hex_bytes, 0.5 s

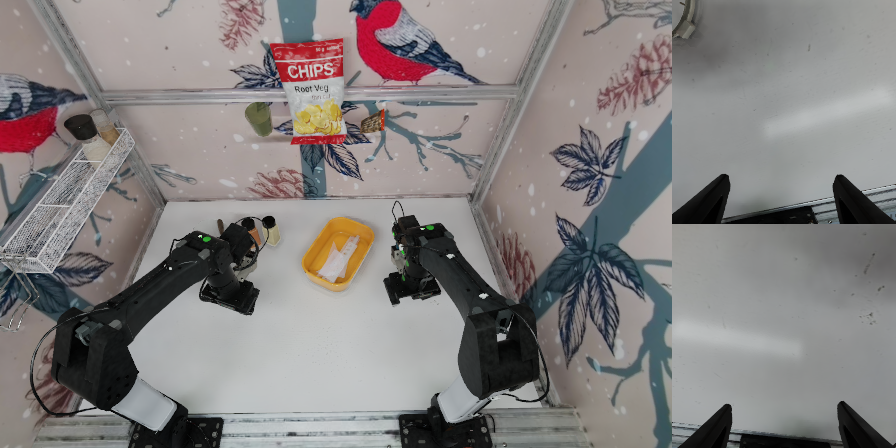R 175 768 404, 0 100 -1, 97 0 22, 74. L -256 763 385, 0 100 2, 94 1 -33, 74. Camera 892, -1 76 65, 100 1 0

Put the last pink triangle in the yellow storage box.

80080080080080080027F80080080080080080027D
